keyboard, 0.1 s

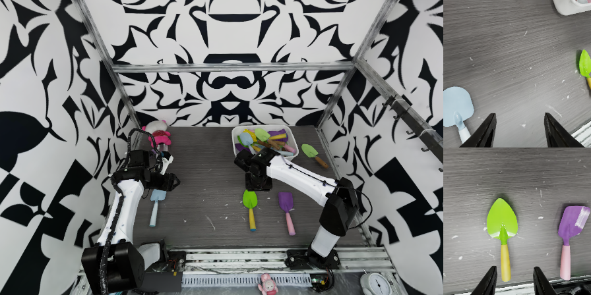R 155 750 371, 13 98 12, 99 -13 -5, 41. L -207 718 385, 40 83 40, 91 -29 -31, 55. Camera 895, 0 78 62, 100 0 0

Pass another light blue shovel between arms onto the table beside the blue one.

R> d9 r6 w23 i1 e1 j1 z6
